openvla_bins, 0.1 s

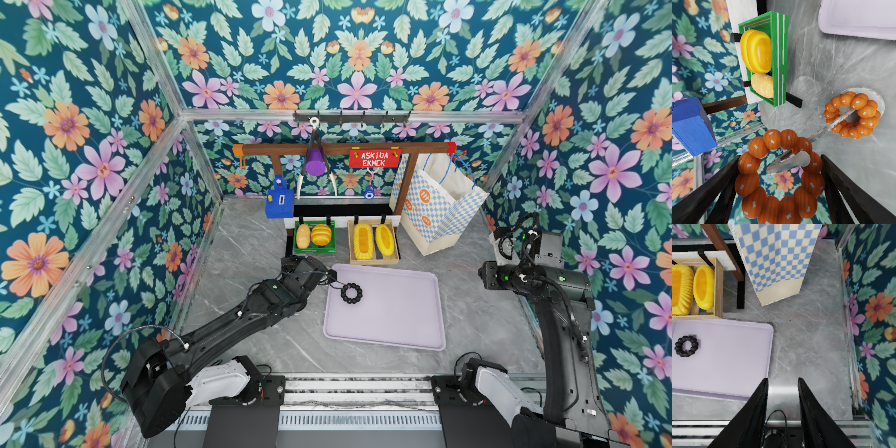R 400 129 730, -1 8 100, 100 1 1, 33. L -124 135 820, -16 -23 96, 3 97 24, 76. Camera 901, 1 -63 -78

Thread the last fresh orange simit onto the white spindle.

128 128 128 128 128 128 89 127 128 129 126 130 125 196
